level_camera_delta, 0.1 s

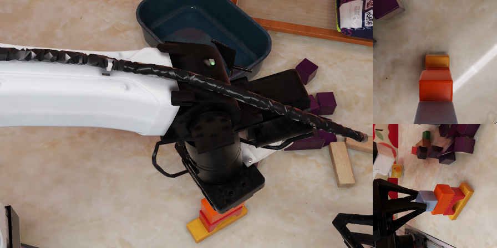R 190 536 198, -58 46 67, 49 86 -17, 44. L 52 588 281, 16 98 11, 52 1 -86, 29. Camera 699, 0 84 54, 100 0 0

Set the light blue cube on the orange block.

R500500500500500500499 L502501501500500499488
